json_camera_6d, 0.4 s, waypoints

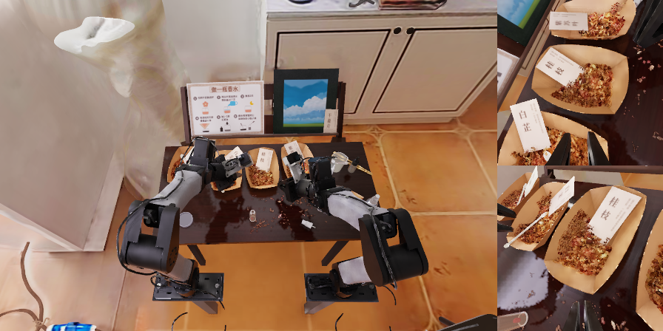R 111 64 980, -60 -7 79, 77 -29 56, 6. L -35 24 976, 61 1 79, 34 90 -28, 18. Camera 940, -2 -53 -85
{"right": {"position": [0.111, 0.064, 0.980], "rotation": [-0.190, -0.954, -0.234, 0.774, -0.292, 0.562], "gripper": 0.006}, "left": {"position": [-0.035, 0.024, 0.976], "rotation": [0.716, -0.443, -0.540, 0.345, 0.896, -0.279], "gripper": 0.018}}

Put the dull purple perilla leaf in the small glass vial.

{"right": {"position": [0.078, 0.056, 0.927], "rotation": [-0.185, -0.766, -0.616, 0.569, -0.594, 0.568], "gripper": 0.002}, "left": {"position": [-0.065, 0.018, 1.004], "rotation": [0.928, -0.304, -0.217, 0.222, 0.916, -0.333], "gripper": 0.019}}
